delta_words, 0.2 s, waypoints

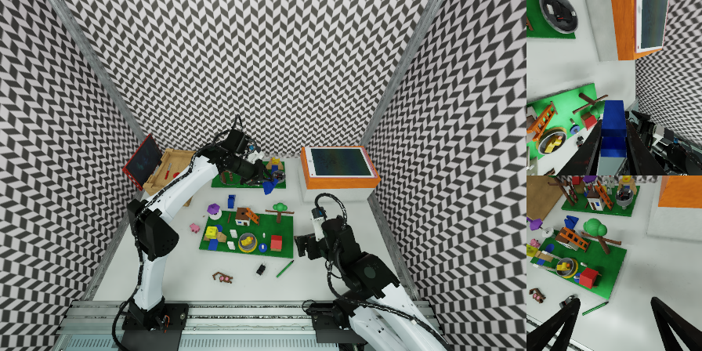R 148 632 259, -29 71 64, 95 14 28, 90. L 13 557 436, 74 67 5, 67 -73 -15, 26. Camera 795, -1 77 64, 100 1 0

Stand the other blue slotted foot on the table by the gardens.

R left 1 down 6 near 5 tipnear 2 ccw 1 tipright 1 open 1 L left 17 up 4 away 51 tipaway 6 ccw 10 tipleft 2 close 11
